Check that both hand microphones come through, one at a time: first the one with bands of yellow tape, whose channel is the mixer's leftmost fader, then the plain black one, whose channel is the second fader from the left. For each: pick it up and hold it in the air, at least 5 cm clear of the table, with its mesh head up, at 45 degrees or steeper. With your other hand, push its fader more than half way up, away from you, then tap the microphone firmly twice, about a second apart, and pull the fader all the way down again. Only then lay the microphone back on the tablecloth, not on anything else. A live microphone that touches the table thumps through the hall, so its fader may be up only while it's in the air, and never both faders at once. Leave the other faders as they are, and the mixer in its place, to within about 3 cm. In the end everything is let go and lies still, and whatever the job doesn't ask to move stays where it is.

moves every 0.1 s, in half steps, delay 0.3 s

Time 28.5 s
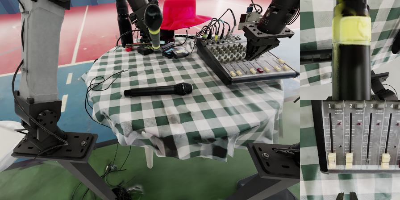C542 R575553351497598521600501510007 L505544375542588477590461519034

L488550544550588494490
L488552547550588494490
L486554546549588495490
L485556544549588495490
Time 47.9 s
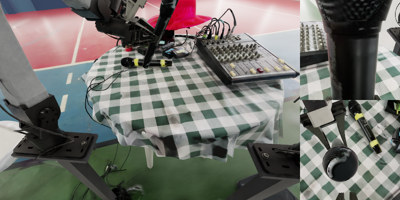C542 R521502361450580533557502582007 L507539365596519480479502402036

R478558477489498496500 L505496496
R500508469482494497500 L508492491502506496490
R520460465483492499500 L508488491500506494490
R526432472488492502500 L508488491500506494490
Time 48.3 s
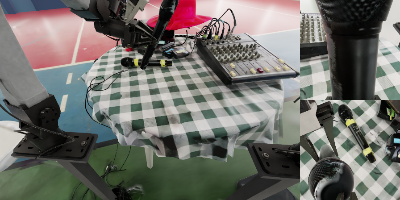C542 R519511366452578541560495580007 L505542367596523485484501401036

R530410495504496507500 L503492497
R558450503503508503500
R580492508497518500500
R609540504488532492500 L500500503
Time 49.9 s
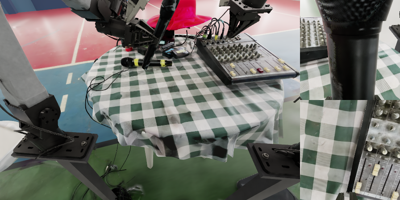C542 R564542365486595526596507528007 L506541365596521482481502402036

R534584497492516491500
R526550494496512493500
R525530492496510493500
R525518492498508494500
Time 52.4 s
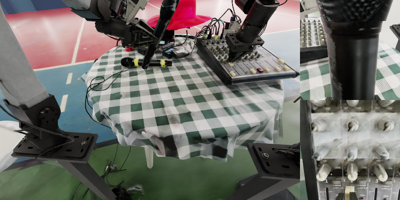C542 R572564370496596527600501510007 L506541365596521482481502402036

R506542421482500500500
R505540438483500499500
R502536453483498499500
R504500455483500499500
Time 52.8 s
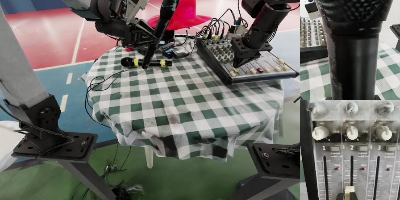C542 R573565360496596528600501510007 L506541365596521482481502402036

R504462446483500499500
R503432458487500500500
R499400496
R495408522518498503500
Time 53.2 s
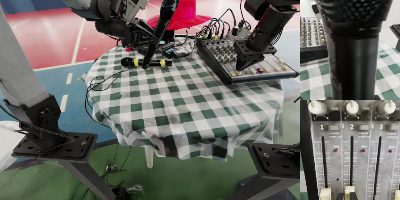C542 R574566354497597523600501510007 L506541365596521482481502402036

R494438521517498501500
R497464508510498502500
R497470508507498502500
R497470508507498502500
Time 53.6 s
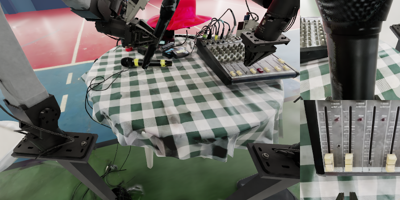C542 R575557350497598518600501509007 L506541365596521482481502402036

R497470508508498501500
R495476507507498502500
R495482504507500502500
R497490503
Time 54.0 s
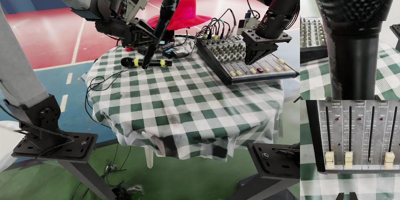C542 R575556350497598518600501509007 L506541365596521482481502402036

R497496500
hold
hold
hold
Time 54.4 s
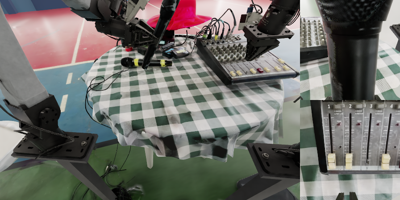C542 R575554351497598521600501509007 L506541365596521482481502402036

hold
R510472494506500500529 L500508494501498510490
R519446489513500502529 L500518487501496520490
R527420488521500503540 L500530482506494535490
R529412491525498502533 L500538479514492544490
R525420489523496502540 L500548479517490554490
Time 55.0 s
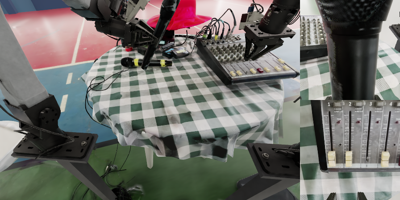C542 R575552350497598522600501509028 L506541365596523482482499402036

R523430491518494503528 L497556479518490561490
R512458495510494502514 L494564481517488567490
R504484502504494502500 L491568484517486569490
R497502503500494503500 L487568485516484571490
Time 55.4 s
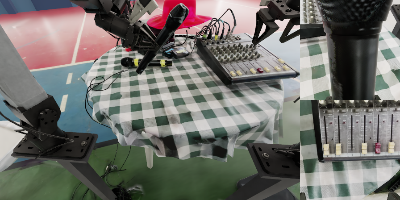C542 R580537347497594534600500507084 L506546358588545484484496401036

R498504501 L484568485516480571490
R498506501 L481576487516478571490
R498506501 L480584488514478572490
R498506501 L479602494513478568490
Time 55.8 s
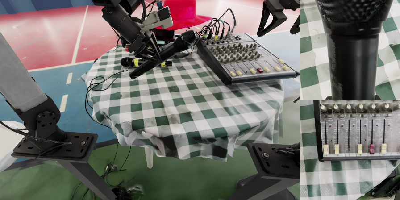C542 R582533347496592538600500508092 L506555351568572488487497401036

R500506500 L479620500510478565490
R500506500 L473624505507480549490
R500506500 L472616511507484536490
R500506500 L468598509504488526490
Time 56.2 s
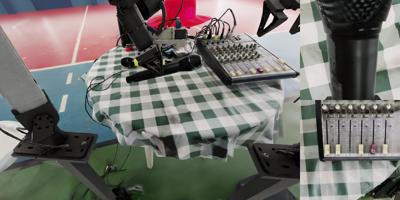C542 R581533347495592538600501510092 L506565346544590496492500400036

R500504500 L463592497499492524490
R500504500 L465572493498494523490
R501504502 L468556493497496521490
R500504500 L469548495497496518490
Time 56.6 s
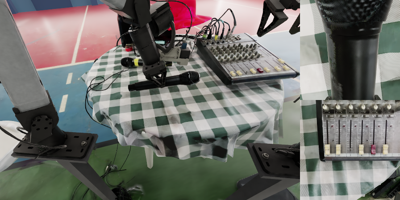C542 R581533347495592538599501510092 L507576348535594502497503400036

L469546495497498518490
L469544495497498518490
L469544495497498518490
L472538495499498517490
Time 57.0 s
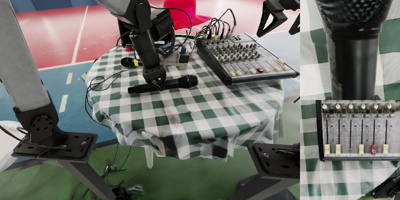C542 R581533347495592538599502510092 L507579348534594502498503400036

L480524496501498510490
L490510498
L495506497
hold
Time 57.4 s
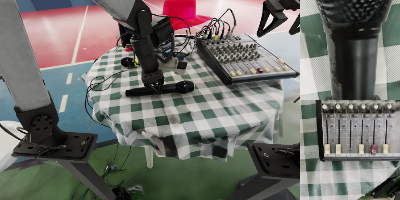C542 R581533347495592538599502510092 L504583347528596502499502400036

hold
hold
L502500499499500498540
L502500499499500498540
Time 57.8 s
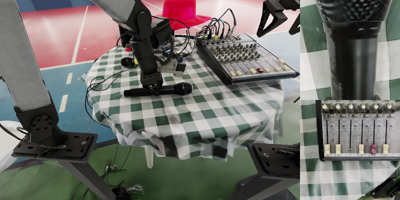C542 R581533347495592538599502510092 L502584347526596502499503400036

L502500499497500500540
L500500497498500501519
L500500497498500501513
hold
hold
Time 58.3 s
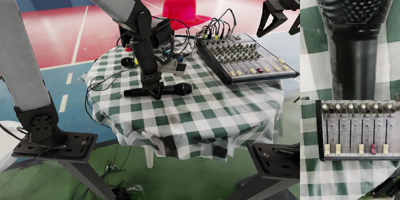C542 R581534347495593538599502510092 L503584347527596503499503400084

hold
hold
L501470502
L501440502
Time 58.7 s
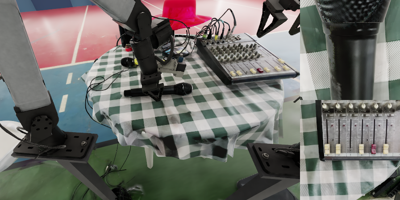C542 R581534347495593537599502510092 L502584347527596502499502400092

L502400509503500495500
L502366514508500491500
L490352516511500485500
L479356518511502485500
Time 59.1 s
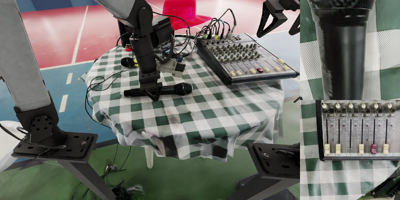C542 R581534347495593537599502510092 L500581345521598498499498400092

L470384517511502488500
L474406519509502489500
L486440514508502491500
L495462512508502491500
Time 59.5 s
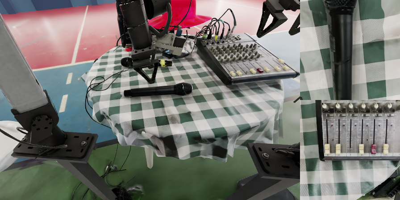C542 R581534347495593537599502510092 L497561344522597498500498400092

L498476510508504494500
L498478510508502494500
L498478510508502494500
L498478510506502495500
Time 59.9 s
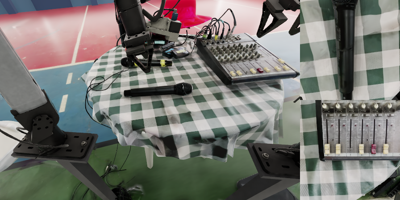C542 R581534347495593537599502510092 L495554345524597499500499400092

L498480510506502495500
L498488507
L500494503
hold
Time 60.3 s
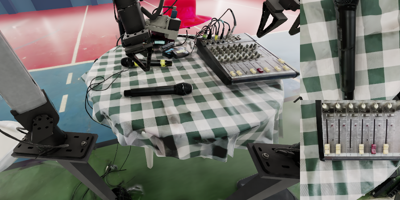C542 R581534347495593537599502510092 L495553346526597500499501400092

hold
hold
hold
hold
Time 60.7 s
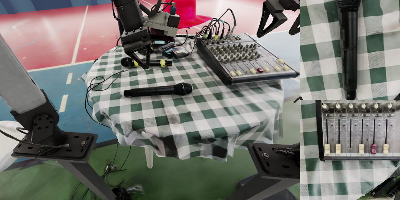C542 R581534347495593537599502510092 L495551346527596502498502400092

hold
hold
hold
hold
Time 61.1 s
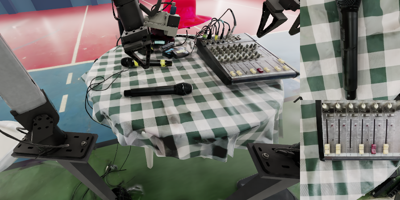C542 R581534347495593537599502510092 L495551346527596502498502400092

hold
hold
hold
hold
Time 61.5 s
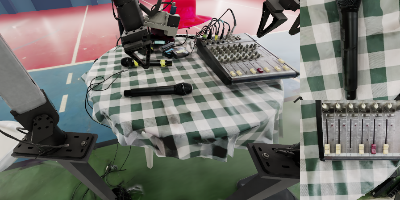C542 R581534347495593537599502510092 L495551346527596502498502400092

done
